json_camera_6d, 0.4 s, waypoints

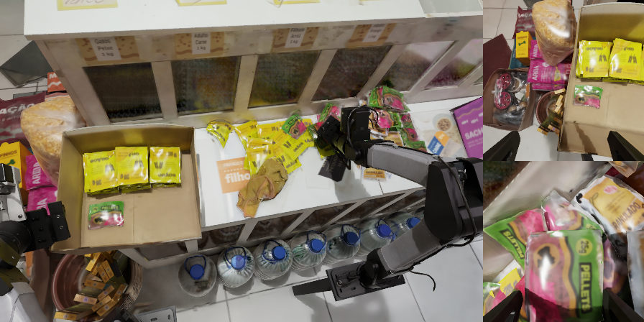R 298 -93 935, 3 -30 95, 79 60 16, 80. L -387 102 537, -30 -18 94, 95 -19 26, 90. Camera 815, 11 -45 -89
{"right": {"position": [0.298, -0.093, 0.935], "rotation": [0.618, -0.743, -0.256, 0.786, 0.598, 0.161], "gripper": 0.080}, "left": {"position": [-0.387, 0.102, 0.537], "rotation": [-0.128, -0.966, -0.226, 0.946, -0.187, 0.265], "gripper": 0.090}}

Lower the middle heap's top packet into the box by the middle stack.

{"right": {"position": [0.298, -0.093, 0.938], "rotation": [0.622, -0.740, -0.256, 0.783, 0.595, 0.182], "gripper": 0.067}, "left": {"position": [-0.390, 0.115, 0.525], "rotation": [-0.152, -0.976, -0.157, 0.962, -0.182, 0.202], "gripper": 0.091}}
